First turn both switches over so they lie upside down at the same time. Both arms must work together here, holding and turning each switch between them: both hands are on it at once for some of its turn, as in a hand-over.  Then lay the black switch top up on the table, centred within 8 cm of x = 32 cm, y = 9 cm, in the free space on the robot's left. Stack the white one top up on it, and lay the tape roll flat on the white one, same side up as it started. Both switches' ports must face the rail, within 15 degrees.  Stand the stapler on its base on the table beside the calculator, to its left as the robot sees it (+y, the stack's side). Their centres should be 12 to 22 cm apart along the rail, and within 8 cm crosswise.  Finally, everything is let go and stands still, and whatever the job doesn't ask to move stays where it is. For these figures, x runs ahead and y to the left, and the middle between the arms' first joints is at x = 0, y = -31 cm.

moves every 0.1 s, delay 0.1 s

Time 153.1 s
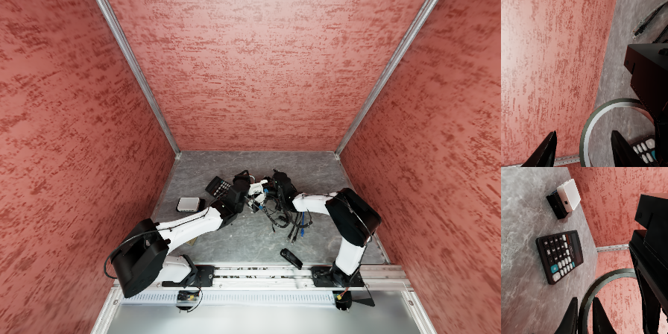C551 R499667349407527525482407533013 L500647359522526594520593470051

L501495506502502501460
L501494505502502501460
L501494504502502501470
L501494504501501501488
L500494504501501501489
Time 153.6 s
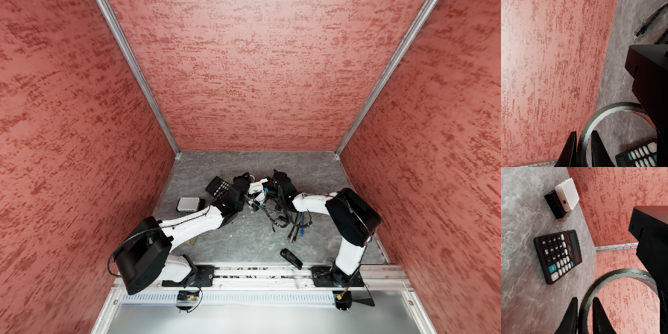C551 R499667350407526525482407532013 L501648360522526594520593470012

L501494504501501501489
L501494504501501501489
R501501499500500500525 L501494504
R501501499500500500525 L500494504
R501501499500500500520 L500494503
L500496502
L500498501
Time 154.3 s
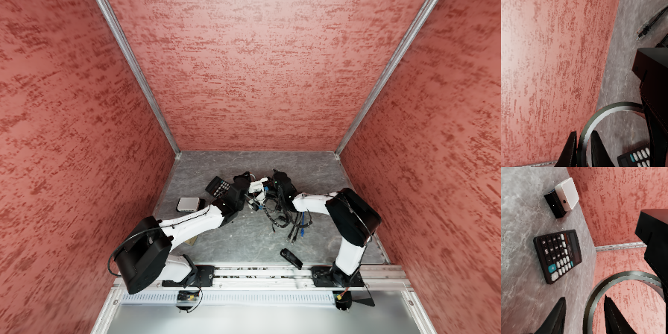C551 R499667350407526526483407532035 L501647360522525594520594471012

L500498501
R509499497 L500498501
R517497494 L500498501
R531495496499501499500 L497497495
R541490500500503500500 L495497488
R541493503500503500500 L494496485
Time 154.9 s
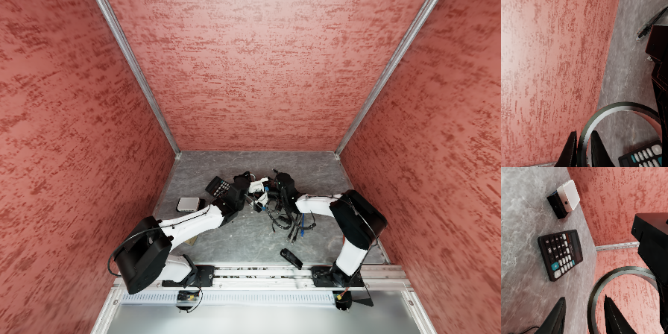C551 R504665348407526526483407532035 L501646360523525594519594471012

R540500507499505499500 L484500484498498497490
R538505511498506498500 L474508485495495494490
R541507515498508498500 L468517485491493492490
R530505511499506498500 L475516489492494494490
R530505510499506498500 L473517491491493492490
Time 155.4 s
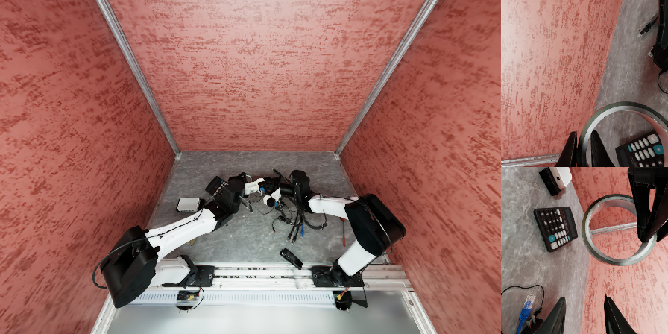C551 R520663354410525537488406533035 L495644357521525594525592470012

R533505512499507498500 L470520491490493490490
R540506516498509498500 L462524490488491488490
R532505512498507498500 L472520491491493491490
R531506511498506499500 L474520490491494490490
R533507511498506499500 L472523490489494489490
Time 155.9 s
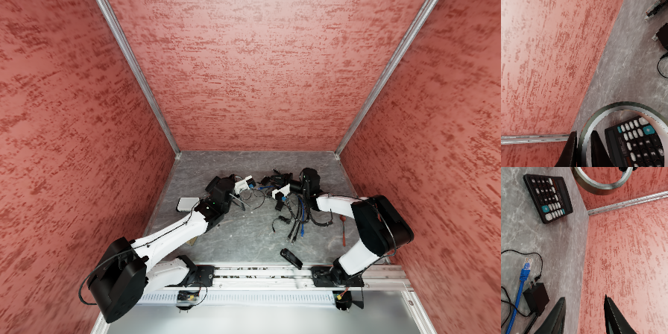C551 R532662361415524547492406534035 L484647356514531594538586466012

R540507514498508499500 L464525489488492487490
R531506511498507498500 L474520490490494490490
R529505510498506498500 L477521489490495489490
R532505511498507499500 L475524489489494489490
R540505516498509499500 L466526489487492487490
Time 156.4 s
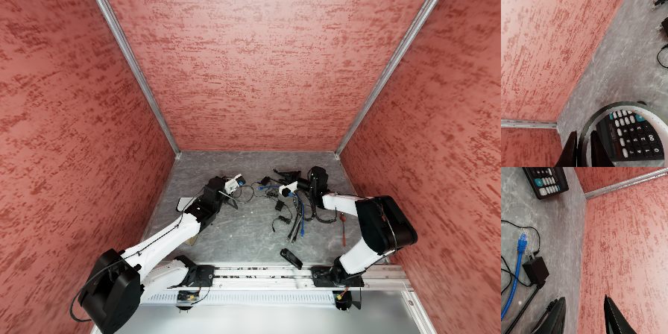C551 R542663366420525555495407535035 L475650356511537592550578463012

R532504512499507499500 L476522489490494490490
R529504512499506499500 L475523488489494488490
R529504514499507499500 L471527487488494487490
R529504515498507499500 L470527487488493487490
R530504516499507499500 L468527486487492486490
